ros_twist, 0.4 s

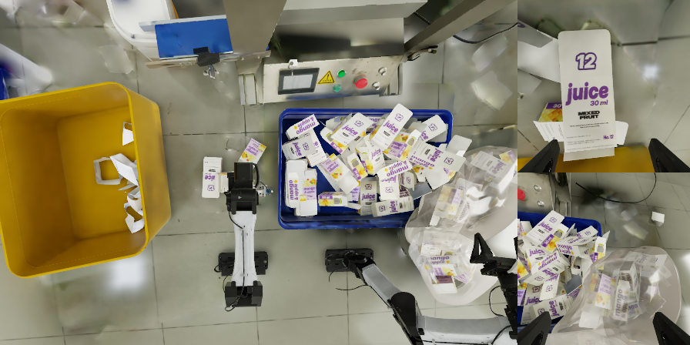R 218 -459 415, 75 -18 -64, -6 -98 20, 95. L 313 252 115, -5 20 -98, -100 1 6, 84. Camera 476 221 1063, -11 -6 -99, 0 -100 6

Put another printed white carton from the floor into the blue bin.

right_twist: {linear: {x: 0.000, y: 0.000, z: 0.000}, angular: {x: 0.00, y: 0.00, z: 0.00}}
right_gripper: {position: 0.095}
left_twist: {linear: {x: 0.002, y: 0.013, z: -0.060}, angular: {x: 0.00, y: 0.00, z: -0.01}}
left_gripper: {position: 0.084}
